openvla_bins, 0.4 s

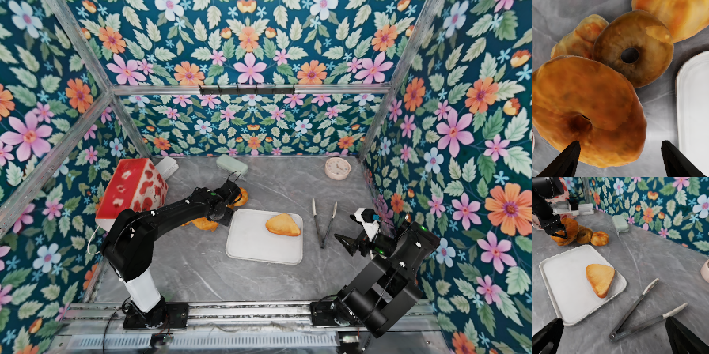R 262 163 731, -67 -28 68, 70 -55 46, 92. L -200 154 904, -22 28 93, 92 37 11, 74. Camera 884, 0 -63 -77

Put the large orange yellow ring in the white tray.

128 128 128 128 128 128 255 125 128 135 130 143 120 206
